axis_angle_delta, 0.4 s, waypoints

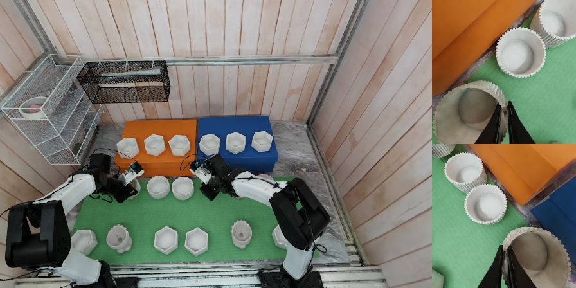R 336 -21 71, 36 46 -81, 79 -61 1, 10. L 330 267 62, 30 -36 -88, -72 -69 4, 9. Camera -120 -64 885, 64 -1 -77, -3 -100 -1

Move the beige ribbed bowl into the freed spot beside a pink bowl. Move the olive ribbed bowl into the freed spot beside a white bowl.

right position: -0.3 -0.4 -3.4; rotation: -0.45 0.85 0.28 1.0; gripper: 0.4
left position: 0.0 0.5 -2.9; rotation: 0.69 -0.03 0.72 2.1; gripper: 0.3
